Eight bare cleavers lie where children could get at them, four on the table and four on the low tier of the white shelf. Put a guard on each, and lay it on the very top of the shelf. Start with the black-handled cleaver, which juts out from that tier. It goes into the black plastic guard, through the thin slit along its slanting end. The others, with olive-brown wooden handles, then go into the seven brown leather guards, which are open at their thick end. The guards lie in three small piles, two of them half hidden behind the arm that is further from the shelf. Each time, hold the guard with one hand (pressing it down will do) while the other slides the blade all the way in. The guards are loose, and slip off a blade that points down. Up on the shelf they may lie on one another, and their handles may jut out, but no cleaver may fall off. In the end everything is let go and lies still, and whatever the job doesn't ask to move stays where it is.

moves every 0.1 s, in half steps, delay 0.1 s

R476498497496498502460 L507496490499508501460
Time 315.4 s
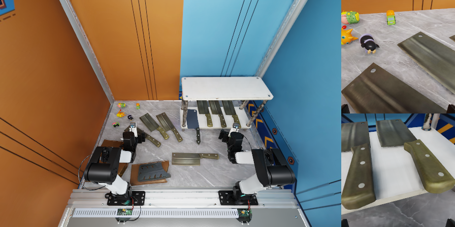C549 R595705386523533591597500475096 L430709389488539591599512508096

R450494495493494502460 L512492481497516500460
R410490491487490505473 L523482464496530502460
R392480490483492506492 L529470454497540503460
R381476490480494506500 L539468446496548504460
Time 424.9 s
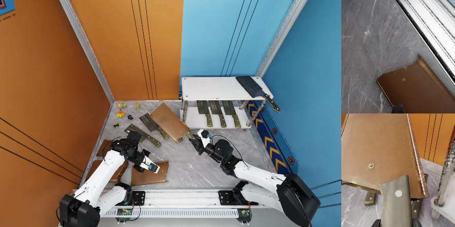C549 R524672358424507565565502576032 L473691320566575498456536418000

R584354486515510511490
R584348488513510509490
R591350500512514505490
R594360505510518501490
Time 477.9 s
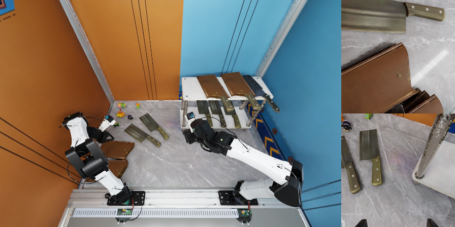C549 R512669363458559569586502551059 L408687358547585523578473443000

R391574529511472502500
R391576529511472502500
R391576529513470501500
R389576528513470501500
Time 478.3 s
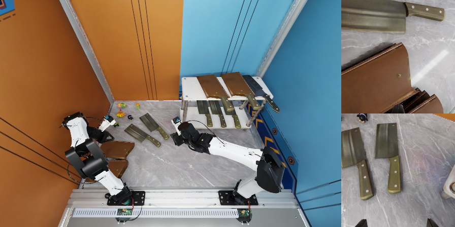C549 R495685368448560561578504562059 L408687358547585523578473443000

R389574528513470501500
R385564530513470504500
R379552533514470505500
R387540531516472506500
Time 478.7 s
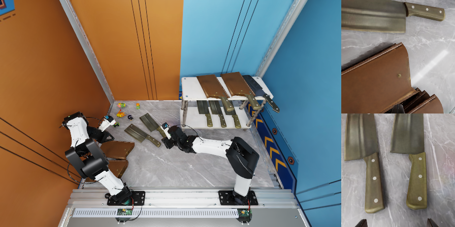C549 R479704373441562552569504572059 L408687358547585523578473443000

R396540526514474505500
R420528519513478504500
R435520514513482501500
R461502507511488500500
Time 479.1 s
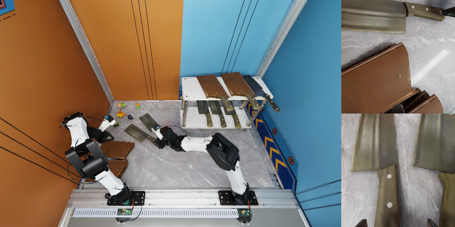C549 R466714376434560546560505580059 L408687358547585523578473443000

R476490505511494500500
R487486502511496500500
R490486502510498498500
R492488500510498498500
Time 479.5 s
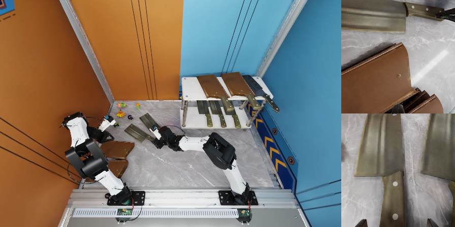C549 R463714377432558545558505581059 L408687358547585523578473443000

R493490502510500495500
R493490502510500495500
R493490502510500495500
R494492503510500495500
R496492502510500495500
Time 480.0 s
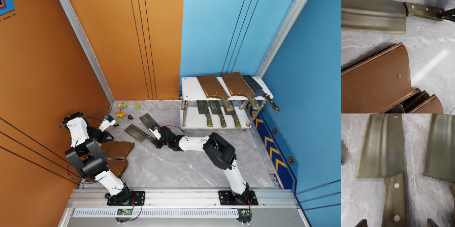C549 R463713376432558545558505582059 L408687358547585523578473443000

R497496503507500496500
R500496503507500496500
R500496506506502497500
R502496504506502497500
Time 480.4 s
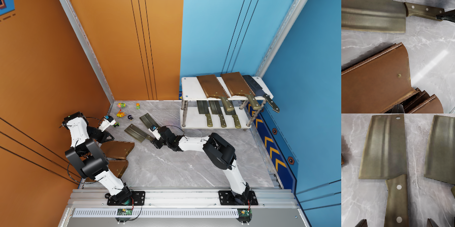C549 R462713376431558544557504582059 L408687358547585523578473443000

R502498504506502497500
R502496504506502497500
R502496504506502497500
R502496504506502497500
R502498504506502497500
R502496504506502497500
R502496504506502497500
R502496504506502497500
R502496504506502497500
R502498504506502497500
R502498504506502497500
R500498503
R500496503
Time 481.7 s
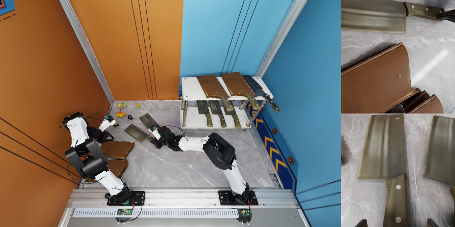C549 R462713376432558545557503582059 L408687358547585523578473443000

R488512508 L499522507501498499500
R476530511504502501500 L498544514
R474544514 L506582508496498493500
R478554512504500501500 L517608502488498486500
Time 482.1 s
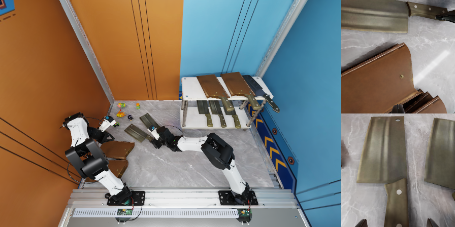C549 R460716377432557546557502582059 L408692358547585523578472444000

R486544512 L523612496487500485500
R488526513 L521604498490500488500
R490506510504502504500 L518582501494500492500
R495500509 L517564499497500494500
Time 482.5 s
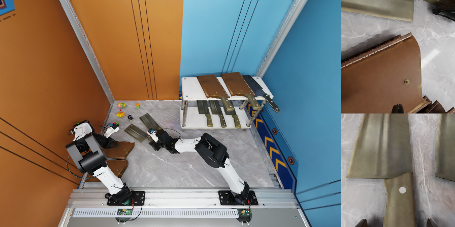C549 R458723378431556546557502582059 L410709356554583515576460449000

R497502506 L514546502
R499502504 L513534501
R499502504 L513526501501502496500
R500504503 L515522498
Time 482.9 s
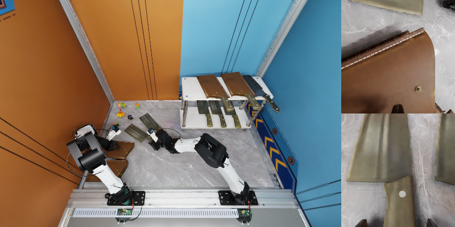C549 R458722378431556546557502582059 L410714356553583515576460449000

R500504503 L514530491494504497500
R500504503 L512536484492506500500
R500504503 L511540480489508503500
R500504503 L508550474486508506500
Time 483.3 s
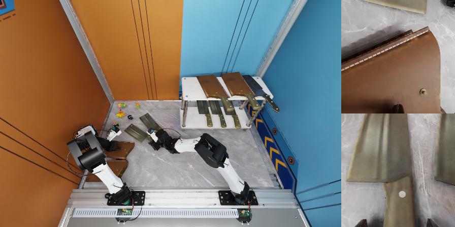C549 R458722378431556547557502582059 L411716356554583515576459450000

R500504503 L508548474486508506500
L508546474485508505500
L509544476486508503500
L509544476486508503500
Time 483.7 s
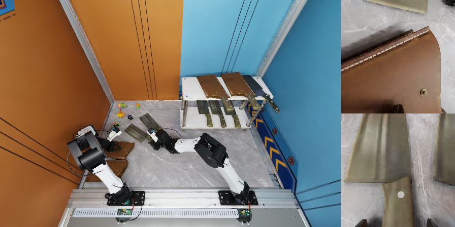C549 R458723379432556547557501582059 L411716356554583515576459449000

L509544476486508503500
L509544476486508503500
L509544476486508503500
L509544476486508503500
R500502500500500500460 L509544476486508503500
R500502500500500500460 L509544476486508503500
R500502500500500500460 L509544476486508503500
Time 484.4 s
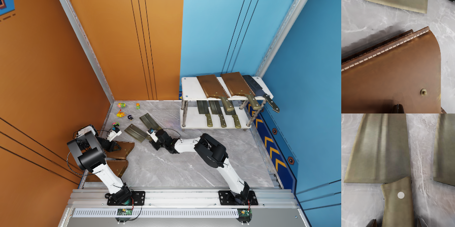C549 R458722379432555548558501581032 L411716356554583515576459449000

R500502497500498500469 L509544476486508503500
R500502497500498500469 L509544476486508503500
R500502497500498500469 L509544476486508503500
L509544476486508503500
L509544476486508503500
L509544476486508503500
L509544476486508503500
R500486497502502504490 L509544476486508503500
R500472497503506508490 L509544476486508503500
R500450500506512514490 L509544476486508503500
